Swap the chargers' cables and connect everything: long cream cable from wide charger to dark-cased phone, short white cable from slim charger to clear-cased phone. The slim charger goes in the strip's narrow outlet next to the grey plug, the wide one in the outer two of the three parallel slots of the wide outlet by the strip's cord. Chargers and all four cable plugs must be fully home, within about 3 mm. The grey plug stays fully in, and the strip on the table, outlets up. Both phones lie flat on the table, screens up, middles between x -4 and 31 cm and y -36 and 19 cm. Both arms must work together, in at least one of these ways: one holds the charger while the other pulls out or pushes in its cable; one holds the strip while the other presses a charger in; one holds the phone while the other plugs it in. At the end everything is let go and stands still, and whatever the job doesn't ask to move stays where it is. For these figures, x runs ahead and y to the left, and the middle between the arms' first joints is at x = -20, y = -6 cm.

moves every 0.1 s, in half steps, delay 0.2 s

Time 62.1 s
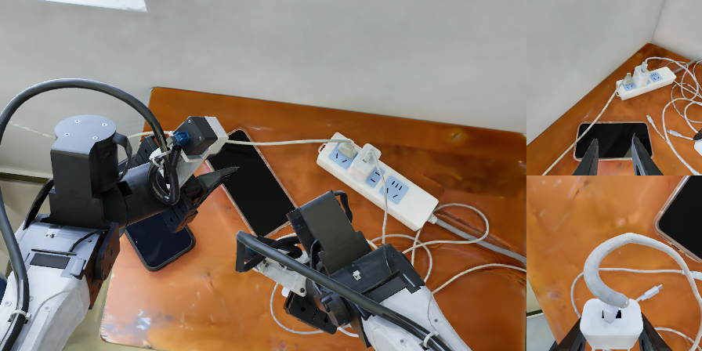C574 R512699270474596508541503591043 L487669305575548547554499416028

R487468498510484545490 L499488408505514494500
R485468498511486543490 L500486404506516494500
R487466498511488543490 L504492405506518492500
R487464498512488540490 L508496403506518492500
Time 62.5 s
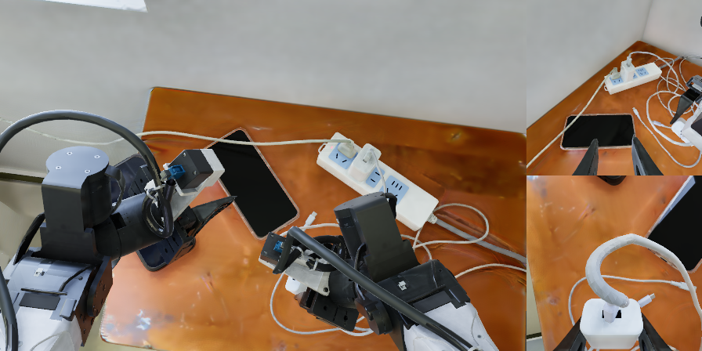C574 R512698271454588513536505593043 L486669294576547544551498414028

R487464498512488540490 L512500402506518492500
R486468496509490531490 L512500431505514494500
R488468495510490532490 L533512450503510497500
R489466499511490534490 L550526457501510497500
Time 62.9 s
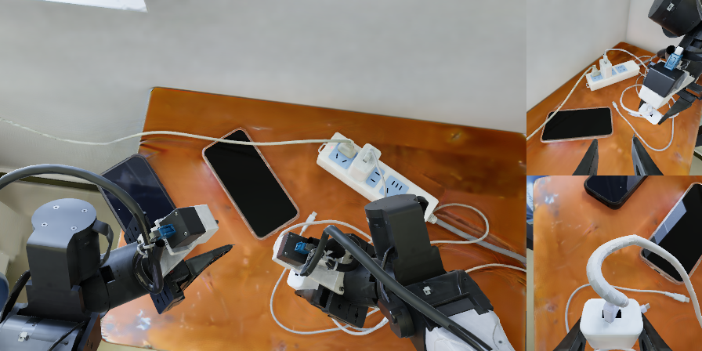C574 R512696273439578516533506594043 L486668280580543541546499411028

R493466498511492534490 L552536459496506499500
R491468497509490531490 L539532469494498500500
R490470495509490531490 L530530480492494500500
R491470499510490532490 L521526487494494500500
